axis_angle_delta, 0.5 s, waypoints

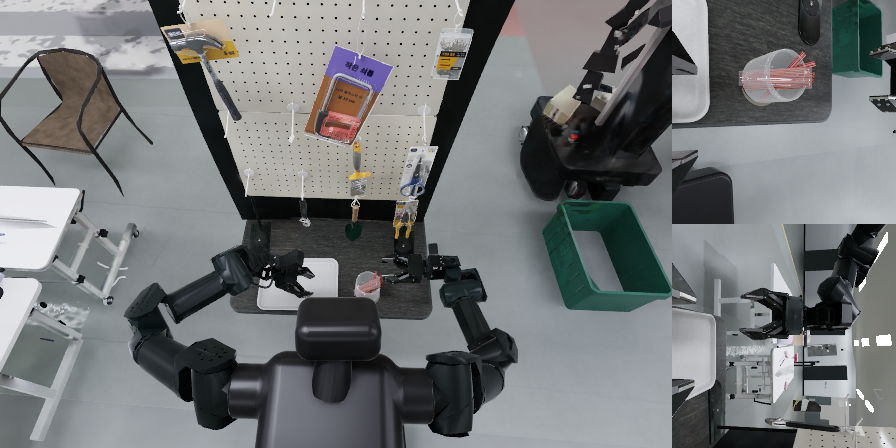R 455 -151 228, 2 100 -9, 100 -2 1, 56. L 407 98 193, -1 -71 -71, -100 2 0, 59. Camera -160 -28 1394, 56 3 -83, 3 -100 -2

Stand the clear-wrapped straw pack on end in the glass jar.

done
